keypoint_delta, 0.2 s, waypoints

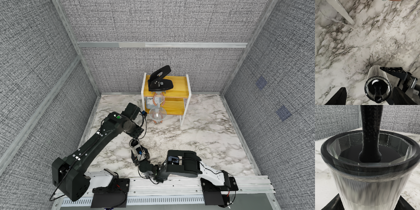R -126 840 336, -51 13 85, 86 -1 52, 61. L -116 683 383, 16 93 34, 77 10 -63, 63. Camera 882, 1 76 65, 100 -1 0

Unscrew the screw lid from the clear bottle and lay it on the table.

R500501500533500519464500478 L497498497474507475505515461
